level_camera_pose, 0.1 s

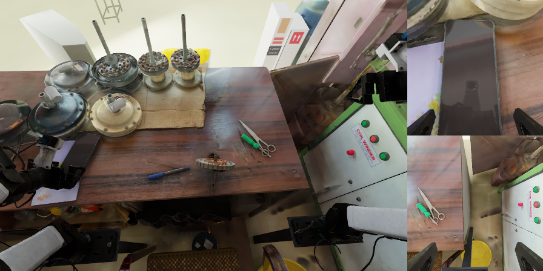R 432 359 333, -1 89 45, 100 0 4, 95. L -418 614 229, 14 80 58, 98 -2 -19, 95. Camera 652, 3 86 51, 100 -4 0
R608590333499589545600500504095 L396653307514580558598498481095

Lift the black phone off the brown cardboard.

L396657308516578560598497479095
